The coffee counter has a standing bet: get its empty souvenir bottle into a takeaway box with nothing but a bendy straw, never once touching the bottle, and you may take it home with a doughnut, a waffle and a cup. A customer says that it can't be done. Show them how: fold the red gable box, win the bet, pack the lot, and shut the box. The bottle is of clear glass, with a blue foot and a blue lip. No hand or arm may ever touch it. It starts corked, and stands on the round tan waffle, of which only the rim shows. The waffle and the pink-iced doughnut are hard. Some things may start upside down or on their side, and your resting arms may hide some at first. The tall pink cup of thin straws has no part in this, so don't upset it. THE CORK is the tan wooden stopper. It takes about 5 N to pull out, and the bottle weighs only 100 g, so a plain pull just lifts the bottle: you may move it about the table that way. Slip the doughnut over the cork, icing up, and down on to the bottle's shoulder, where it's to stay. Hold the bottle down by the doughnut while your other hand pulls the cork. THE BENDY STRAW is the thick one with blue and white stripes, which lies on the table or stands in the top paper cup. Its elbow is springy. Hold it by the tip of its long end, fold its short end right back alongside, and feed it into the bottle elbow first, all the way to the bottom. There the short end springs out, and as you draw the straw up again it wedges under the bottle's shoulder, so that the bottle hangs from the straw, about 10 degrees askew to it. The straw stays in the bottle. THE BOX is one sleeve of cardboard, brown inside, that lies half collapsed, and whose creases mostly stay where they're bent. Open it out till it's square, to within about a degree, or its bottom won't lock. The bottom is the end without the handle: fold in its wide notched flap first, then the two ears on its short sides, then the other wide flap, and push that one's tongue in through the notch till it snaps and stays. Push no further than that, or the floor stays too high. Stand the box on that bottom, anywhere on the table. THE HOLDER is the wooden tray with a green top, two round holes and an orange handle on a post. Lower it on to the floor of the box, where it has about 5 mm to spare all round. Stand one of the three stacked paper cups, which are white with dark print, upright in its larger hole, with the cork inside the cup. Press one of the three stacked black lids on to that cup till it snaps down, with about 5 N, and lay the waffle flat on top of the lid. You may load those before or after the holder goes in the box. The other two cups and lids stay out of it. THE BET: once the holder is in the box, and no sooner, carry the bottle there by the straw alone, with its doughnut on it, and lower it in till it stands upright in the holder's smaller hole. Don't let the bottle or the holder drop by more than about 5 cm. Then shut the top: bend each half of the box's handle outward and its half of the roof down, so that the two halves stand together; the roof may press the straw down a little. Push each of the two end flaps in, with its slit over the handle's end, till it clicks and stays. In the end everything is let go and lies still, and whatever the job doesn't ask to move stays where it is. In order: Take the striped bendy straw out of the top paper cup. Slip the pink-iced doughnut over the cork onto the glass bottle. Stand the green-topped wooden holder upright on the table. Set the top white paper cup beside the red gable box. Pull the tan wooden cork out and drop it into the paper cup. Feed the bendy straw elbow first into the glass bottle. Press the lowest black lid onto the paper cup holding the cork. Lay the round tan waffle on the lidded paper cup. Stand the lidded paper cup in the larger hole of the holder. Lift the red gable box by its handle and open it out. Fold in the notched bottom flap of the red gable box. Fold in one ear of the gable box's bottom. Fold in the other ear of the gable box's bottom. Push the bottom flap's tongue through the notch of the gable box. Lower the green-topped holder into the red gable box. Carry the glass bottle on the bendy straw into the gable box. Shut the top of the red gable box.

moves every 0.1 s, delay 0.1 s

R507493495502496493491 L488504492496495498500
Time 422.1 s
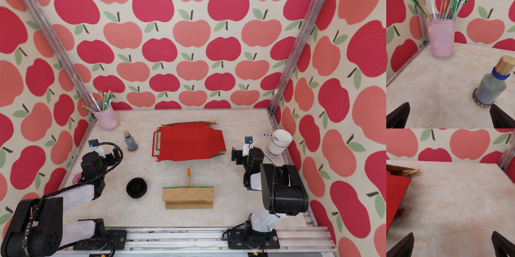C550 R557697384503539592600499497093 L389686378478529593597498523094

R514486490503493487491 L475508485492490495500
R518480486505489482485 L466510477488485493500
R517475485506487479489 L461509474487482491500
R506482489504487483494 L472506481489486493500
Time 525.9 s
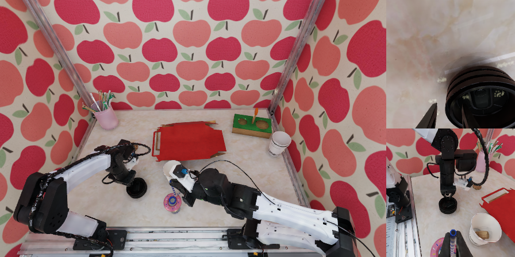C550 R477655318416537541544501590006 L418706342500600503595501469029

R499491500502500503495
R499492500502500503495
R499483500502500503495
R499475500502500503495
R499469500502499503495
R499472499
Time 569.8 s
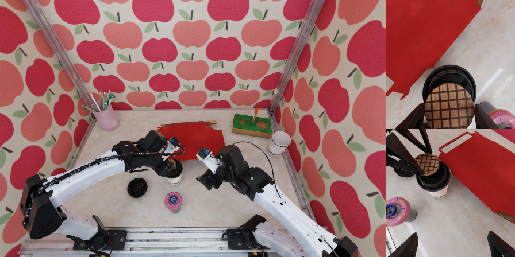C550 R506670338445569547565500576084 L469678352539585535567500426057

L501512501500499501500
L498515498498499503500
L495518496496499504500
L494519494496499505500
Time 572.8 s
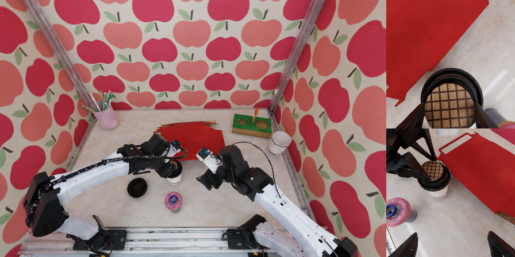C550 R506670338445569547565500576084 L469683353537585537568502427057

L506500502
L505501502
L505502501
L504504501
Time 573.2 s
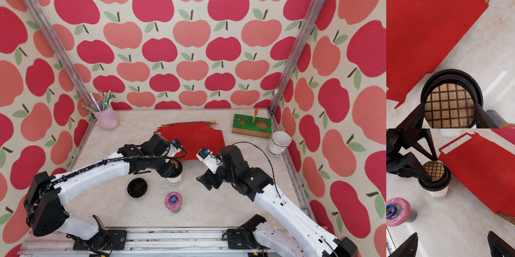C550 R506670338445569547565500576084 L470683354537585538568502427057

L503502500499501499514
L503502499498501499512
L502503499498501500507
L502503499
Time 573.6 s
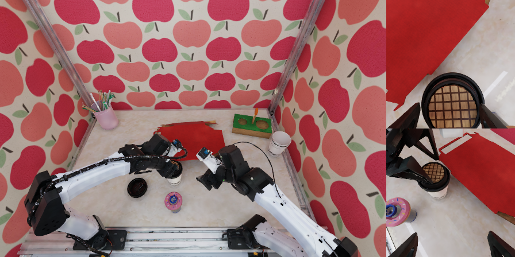C550 R506670338445569547565500576084 L470683354538585538568502427069

L502502498
L502501498
L502501499
L502500499
L501485498499501498500
L501470498500500497500
L500460498500500496500
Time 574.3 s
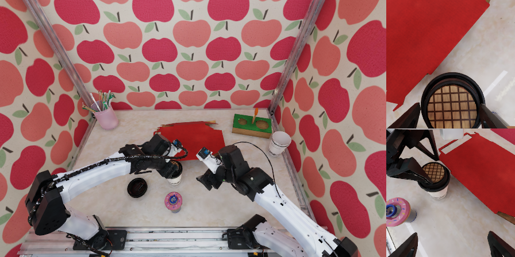C550 R506670338445569547565500576084 L470683354537585537568502427069

R488497505 L495458502500496489500
R476494510500499500500 L486464503498492483500
R465491516 L481476504496490481500
R459484522 L482487505495490481500
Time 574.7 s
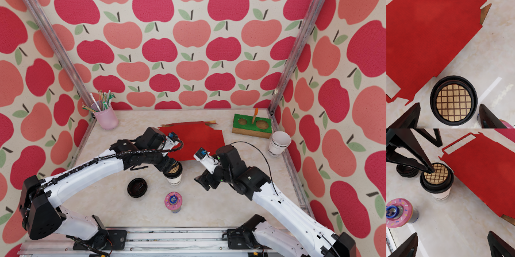C550 R502670338444570544563501578084 L468673356543581541572496431069

R462480524503503503500 L490493504495492482500
R462476524505504504500 L493494506496493481500
R461477525505505504500 L493490508498493480500
R461481522504505503500 L493487508499493480500
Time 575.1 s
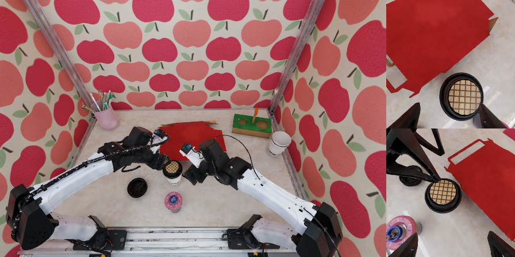C550 R490669342443571542561501579084 L462674357549576542578482440069

R463493521504506503500 L492485509499492478500
R465504520503506502500 L491485511499491476500
R475504516503506502500 L494486508500494481500
R481509514503506502500 L494485509500494479495
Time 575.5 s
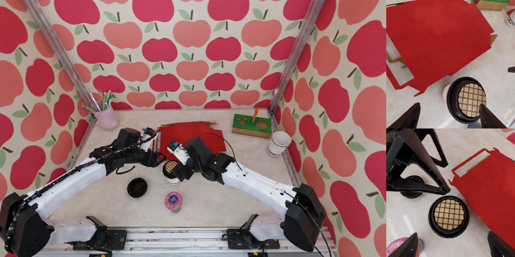C550 R479671346444571543561501579084 L457674360556569546581467451069

R485511512504506502500 L493483510500493477495
R489508510503505502500 L486484512500491474500
R494509507501504500500 L484483513500490473500
R498503506501504501500 L485480513500491472500
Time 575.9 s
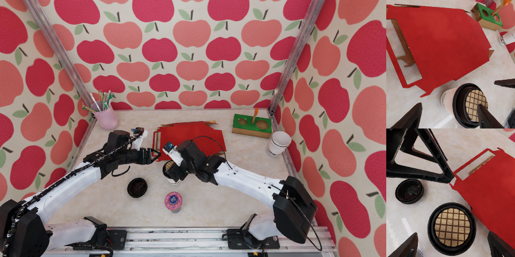C550 R474675348444570544563501578084 L451675363561560551579451463064

R499498505502504501500 L485479513501491472500
R499499505502503500500 L484478513501492472500
R500500504501503500500 L483477512501492472500
R500500503501503500500 L481479513501492472500
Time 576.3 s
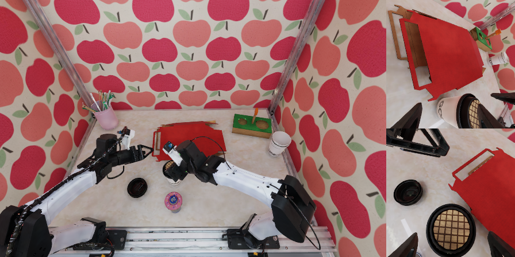C550 R474675348444569545563501577084 L444675367565548559570432478064

R500500503501503500500 L480481513500492473500
R500500503 L479484513499492473500
R500500503 L478486513498492473500
R500501503 L487487508500496480500
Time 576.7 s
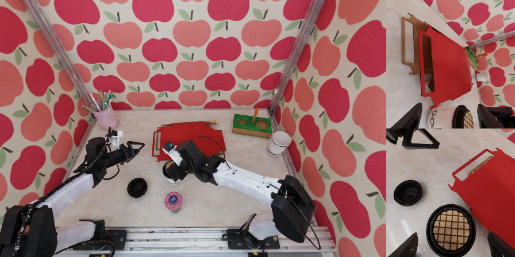C550 R474675348444569545564501577084 L436675372566535567553416492064

R500501503 L488485507501497482500
R500501503 L489481506503498483500
R500501503 L485484506502497484500
R500501503 L490488503502499488500
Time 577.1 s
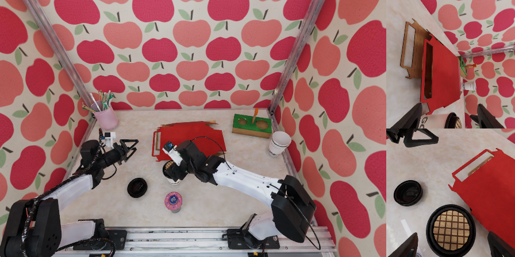C550 R474675349444569546564501577084 L430674375565526572538407499064

R500501502 L493487502502500490500
L494488502503500491500
L492490502502499492500
L492492501502499492500
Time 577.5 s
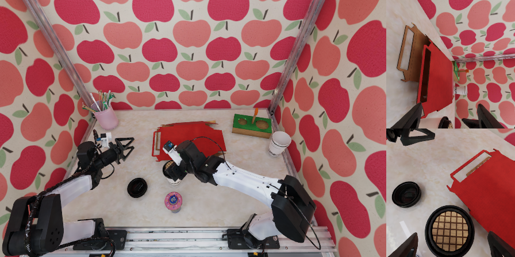C550 R474675349445568547565500576084 L427672376564520574528404501064

L492491501502499493500
L492492501502500493500
L493493501502500494500
L497494500502501496500
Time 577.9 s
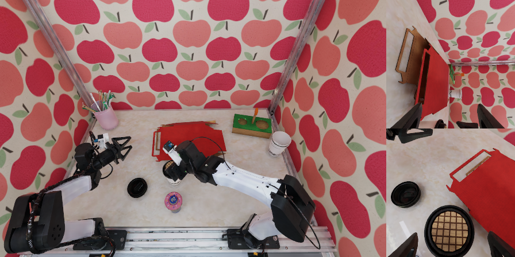C550 R474675349445569547566500576084 L424671377562516577521402504064

L500494499502502498500
L501494498503502499500
L501495498503503500500
L501495498503503500500
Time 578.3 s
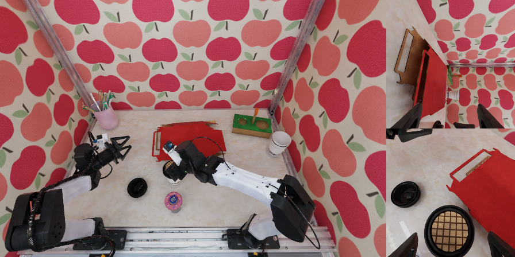C550 R474675349445569547566500576084 L424671377562515577518402504064

L501495498503503500500
L500496499503502500500
L500496499503502500500
L500496499502502500500
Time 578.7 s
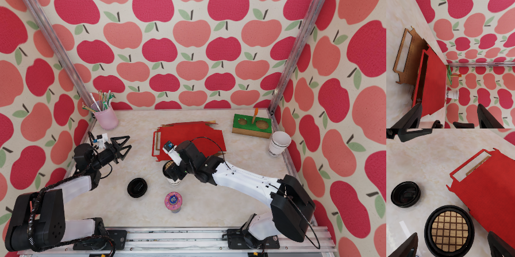C550 R474675349445569547566500576084 L424671377562514577518402504064

L500496498
L500497498
L500497498
L500497498
L500497498
L500497498
L500497499
